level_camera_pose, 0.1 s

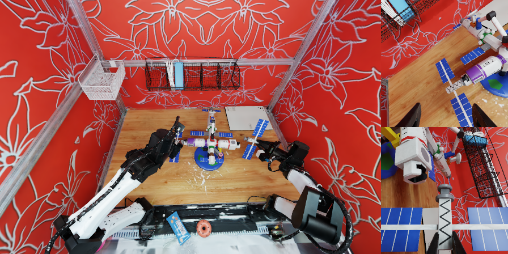R 363 676 457, -66 15 74, 17 -92 34, 16. L -74 563 403, 21 50 84, 82 38 -43, 61. Camera 863, 0 77 64, 100 -1 0
R591669364434515574517408534016 L481641351521550584582538457061

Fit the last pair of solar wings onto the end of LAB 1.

R587666364430506571507401515000 L484643353526554580563554444062
